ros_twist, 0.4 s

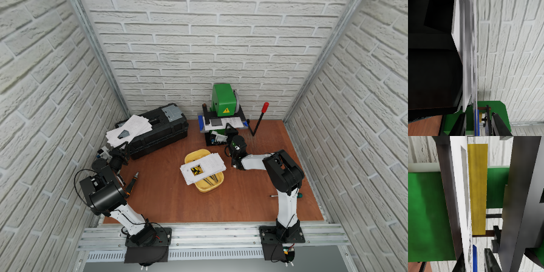R 521 -86 193, 99 10 2, -2 -1 100, 15. L 394 454 184, 97 -24 0, 0 0 100, 26. Camera -105 83 900, 62 -3 -79, -2 -100 3

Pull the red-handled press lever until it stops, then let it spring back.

right_twist: {linear: {x: -0.027, y: -0.004, z: 0.019}, angular: {x: 0.01, y: -0.02, z: 0.00}}
right_gripper: {position: 0.054}
left_twist: {linear: {x: 0.000, y: -0.003, z: -0.001}, angular: {x: -0.01, y: 0.01, z: 0.00}}
left_gripper: {position: 0.000}
